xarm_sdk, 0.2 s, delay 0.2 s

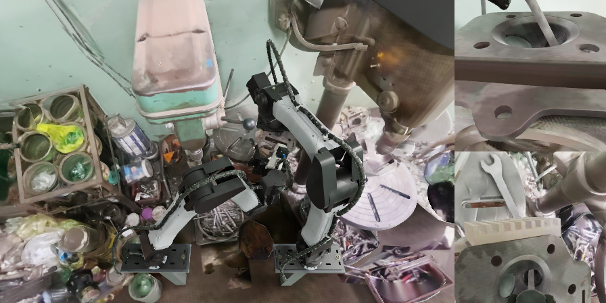R 372 -156 144, 39 -28 -88, -28 -94 18, 19. L 340 -131 50, 100 -4 -4, -5 -94 -33, 88. Camera -184 -11 817, 56 3 -83, 1 -100 -3
right.set_servo_cartesian([372.5, -156.1, 144.3, 168.5, -26.5, -11.6])
right.set_gripper_position(171)
left.set_servo_cartesian([340.3, -131.2, 49.5, -97.1, -70.5, -85.6])
left.set_gripper_position(801)

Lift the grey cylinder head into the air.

right.set_servo_cartesian([372.2, -156.7, 141.9, 170.8, -27.5, -11.9])
right.set_gripper_position(0)
left.set_gripper_position(427)
